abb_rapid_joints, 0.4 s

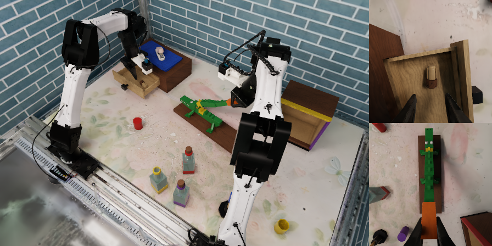R joints 18 120 123 -82 -21 -61, 397 -110 205, 5 40 -91, 99 -15 -1, 18. L joints 11 132 117 -81 14 117, 423 341 83, -7 -25 -97, -96 27 0, 42. Camera -164 -296 817, 51 35 -78, 57 -82 0
T_ROB_R: MoveAbsJ [18.3,120.1,122.6,-81.6,-21.2,-60.9], vmax, fine, tool0;
T_ROB_R: g_MoveTo 18.1;
T_ROB_L: MoveAbsJ [10.9,132.4,116.5,-80.7,13.7,117.0], vmax, fine, tool0;
T_ROB_L: g_MoveTo 42.1;

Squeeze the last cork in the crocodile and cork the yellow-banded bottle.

T_ROB_R: g_MoveTo 13.9;
T_ROB_L: MoveAbsJ [10.2,132.0,109.9,-73.4,13.3,116.9], vmax, fine, tool0;
T_ROB_L: g_MoveTo 42.8;
